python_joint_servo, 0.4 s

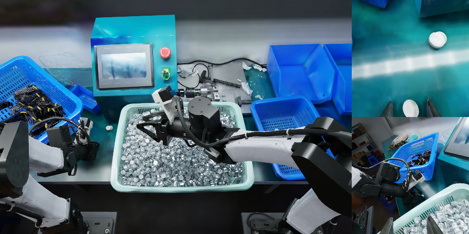R joints 48 97 46 40 -26 21, 261 104 237, 26 95 -16, 85 -31 -42, 35. L joints 15 95 17 24 15 19, 298 336 14, 62 -9 -78, -15 -99 -1, 37. Camera -73 -1 779, 54 2 -84, 1 -100 -2
right.servo_j([0.841, 1.697, 0.799, 0.703, -0.446, 0.360])
right.gripper.move(0.035)
left.servo_j([0.253, 1.666, 0.303, 0.424, 0.254, 0.324])
left.gripper.move(0.037)

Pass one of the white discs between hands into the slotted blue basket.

right.gripper.move(0.036)
left.servo_j([0.255, 1.673, 0.301, 0.425, 0.259, 0.318])
left.gripper.move(0.028)
